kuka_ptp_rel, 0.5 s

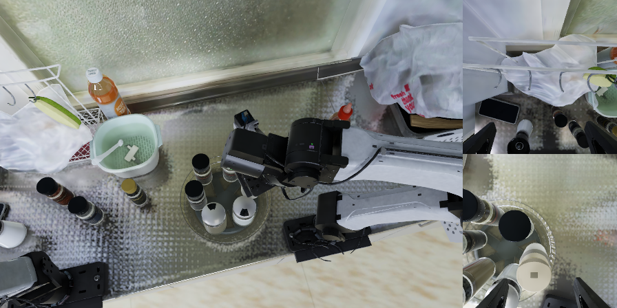R joints 66 57 52 -70 20 46, 127 -163 152, 40 9 -91, 29 -96 3, 69. L joints 14 78 97 -83 6 12, 280 361 299, 46 1 -89, 0 -100 -1, 94. Camera -107 -55 742, 43 -9 -90, -21 -98 0

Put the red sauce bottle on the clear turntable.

R: PTP_REL {A1 -53.23, A2 -3.93, A3 7.90, A4 -0.84, A5 -18.17, A6 -41.92}
R: GRIP(65.8)
L: GRIP(94.6)
